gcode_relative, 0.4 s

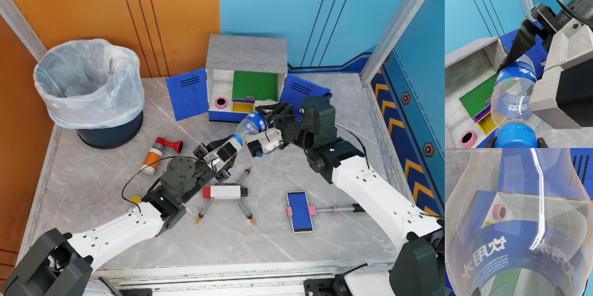R 424 -112 224, 70 56 -44, 35 26 90, 54. L 346 -29 232, 69 -72 -7, -69 -63 -36, 30. Camera 2 18 860, 47 -3 -88, -5 -100 0

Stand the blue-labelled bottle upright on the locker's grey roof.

T1 G91 G1 X0.9 Y-1.3 Z1.0 A0.0 B0.0 C0.0 S14.7
T2 G91 G1 X-4.4 Y7.6 Z0.3 A-0.3 B0.4 C0.5 S0.0
